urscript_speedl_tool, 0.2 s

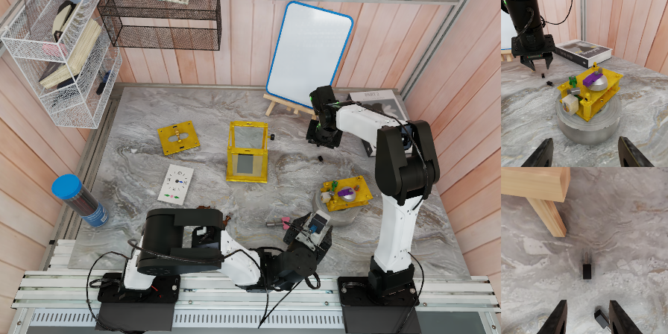R 251 785 609, 11 92 37, 96 1 -29, 34. L 194 720 294, 59 16 79, 80 0 -60, 56. Camera 839, 2 84 54, 100 -2 0

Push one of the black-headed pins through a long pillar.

speedl(in_tool([0.007, 0.013, 0.032, 0.00, 0.00, 0.00]), a=5) # right
rq_move(162) # right
speedl(in_tool([0.000, 0.000, 0.000, 0.00, 0.00, 0.00]), a=5) # left
rq_move(99) # left
